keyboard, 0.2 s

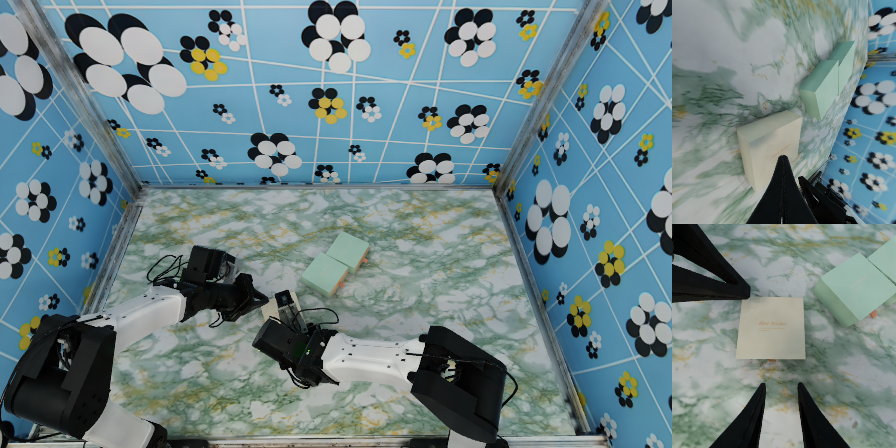R -84 840 321, -20 79 58, 94 -2 35, 34. L -168 833 406, 65 71 29, 66 -71 26, 0. Camera 905, 1 80 61, 100 -1 0

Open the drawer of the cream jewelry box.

L> r1
